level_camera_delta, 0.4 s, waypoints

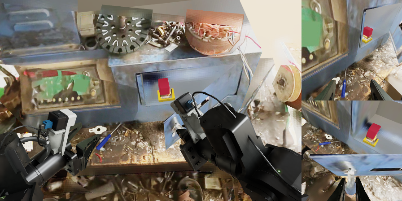R 35 527 277, -48 58 66, 79 -4 62, 17. L -193 540 288, 55 32 77, 82 -1 -58, 57. Camera 712, -6 82 57, 100 8 0

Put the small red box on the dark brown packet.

R460500570498559504494 L500500500500501500499
